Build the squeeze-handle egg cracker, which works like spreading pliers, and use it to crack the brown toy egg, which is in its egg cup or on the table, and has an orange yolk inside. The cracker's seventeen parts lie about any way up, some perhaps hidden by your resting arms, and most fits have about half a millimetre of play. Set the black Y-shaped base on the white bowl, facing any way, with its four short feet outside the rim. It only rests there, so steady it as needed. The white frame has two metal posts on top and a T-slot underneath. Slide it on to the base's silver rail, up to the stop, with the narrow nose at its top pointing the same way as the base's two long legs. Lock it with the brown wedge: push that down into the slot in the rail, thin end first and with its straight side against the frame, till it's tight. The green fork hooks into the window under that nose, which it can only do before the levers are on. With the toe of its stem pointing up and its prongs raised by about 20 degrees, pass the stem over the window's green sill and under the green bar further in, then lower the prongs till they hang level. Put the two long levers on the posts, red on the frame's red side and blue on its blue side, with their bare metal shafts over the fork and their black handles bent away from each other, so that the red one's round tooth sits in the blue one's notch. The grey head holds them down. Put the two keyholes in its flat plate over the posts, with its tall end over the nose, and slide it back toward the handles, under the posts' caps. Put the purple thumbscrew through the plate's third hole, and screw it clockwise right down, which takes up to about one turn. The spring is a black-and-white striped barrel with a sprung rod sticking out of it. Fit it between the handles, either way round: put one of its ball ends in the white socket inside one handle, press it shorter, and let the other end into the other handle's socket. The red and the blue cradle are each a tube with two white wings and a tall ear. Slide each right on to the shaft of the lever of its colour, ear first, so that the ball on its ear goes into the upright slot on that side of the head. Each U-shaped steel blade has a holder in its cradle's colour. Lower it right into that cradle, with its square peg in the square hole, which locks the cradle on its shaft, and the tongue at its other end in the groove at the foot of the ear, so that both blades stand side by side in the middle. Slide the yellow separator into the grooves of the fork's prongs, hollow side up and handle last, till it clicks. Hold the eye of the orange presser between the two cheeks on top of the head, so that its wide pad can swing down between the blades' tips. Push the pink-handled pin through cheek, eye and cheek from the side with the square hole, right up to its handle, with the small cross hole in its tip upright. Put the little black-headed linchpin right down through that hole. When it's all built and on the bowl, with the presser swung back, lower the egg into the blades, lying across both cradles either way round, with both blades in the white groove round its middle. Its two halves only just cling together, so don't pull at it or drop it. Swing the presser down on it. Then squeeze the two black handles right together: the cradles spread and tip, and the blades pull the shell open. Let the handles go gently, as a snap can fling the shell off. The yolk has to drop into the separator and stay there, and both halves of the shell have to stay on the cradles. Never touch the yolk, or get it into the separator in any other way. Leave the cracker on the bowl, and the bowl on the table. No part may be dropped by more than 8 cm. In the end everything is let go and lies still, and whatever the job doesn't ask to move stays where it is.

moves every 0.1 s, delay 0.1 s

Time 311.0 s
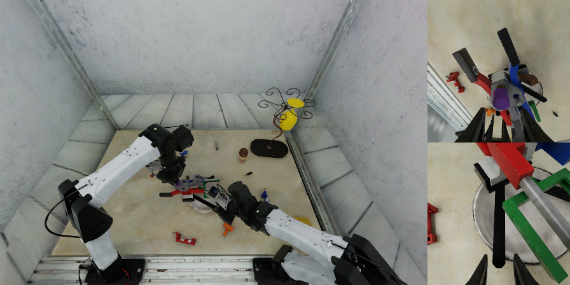C548 R498676320434568533544499590030 L463648332500600503535497594036

R499502501
hold
R501502500
R501502500
R501502500
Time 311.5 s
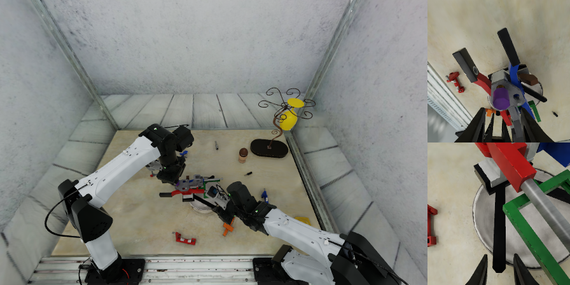C548 R498677320434567533544499590030 L463648332500600503535497594036

R501502500
R501502500
R501502501
R501502501
R501501501
hold
R501502501
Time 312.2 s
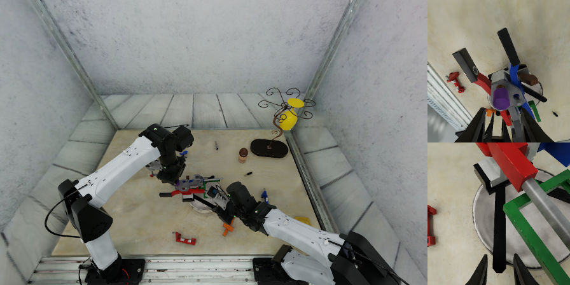C548 R498677320434568534544498590030 L463648332500600503535497594036

hold
hold
hold
hold
R501501500500500499470
R501500500500500500470
R501500500500500500487
R501500501500500500486
R501500501500501499486
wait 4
L500506499
L499510499500499500500
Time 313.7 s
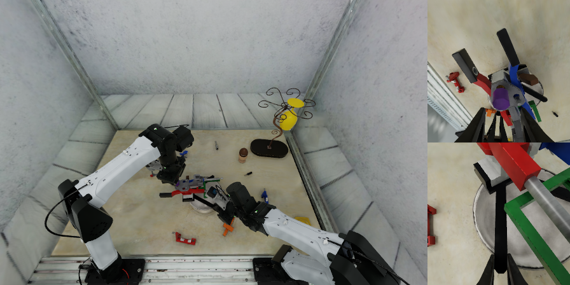C548 R498677320434568533544499590015 L463648332500600503535497594036

L500512500
L502507503503499498500
L503502505504499497500
L504500505505499497500
L503500505505499497500
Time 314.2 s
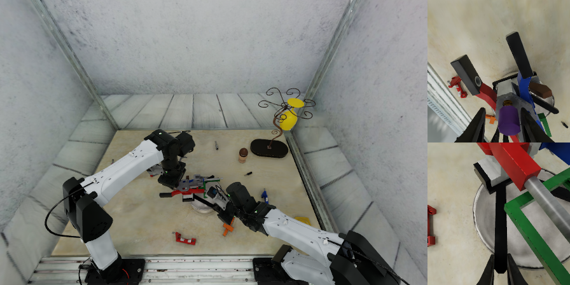C548 R498677320434568534544498590015 L462654331497600499534502594036

L503500504505499497500
L503497504505499497500
L503494504505499497500
L503494504504499497500
L503493504504500497500
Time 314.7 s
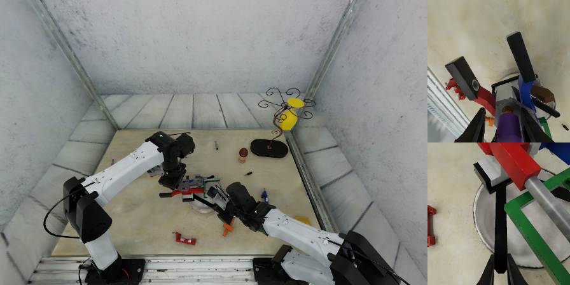C548 R498677320435568534544498590015 L462656331497600499534502594036

L503493504504500497500
L503493504504500497500
L503494504504500497500
L503493504504500497500
L503494504504500497500
L502494502504500498500
L501494502503500498500
L501493501503500498500
